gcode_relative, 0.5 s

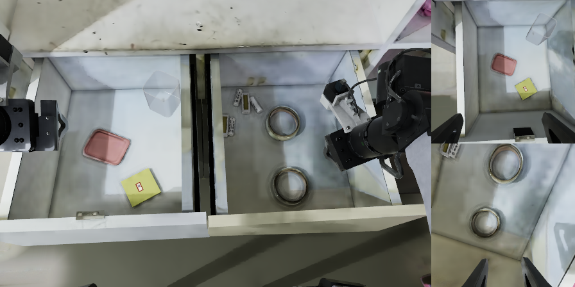R 284 -253 188, 26 8 -96, 36 -93 2, 40. L 279 270 312, 47 -2 -88, -1 -100 2, 92. Camera 53 1 728, 42 -3 -91, -2 -100 2

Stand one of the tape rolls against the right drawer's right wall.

T1 G91 G1 X2.5 Y8.1 Z-65.1 A-1.3 B3.2 C8.1 S39.9
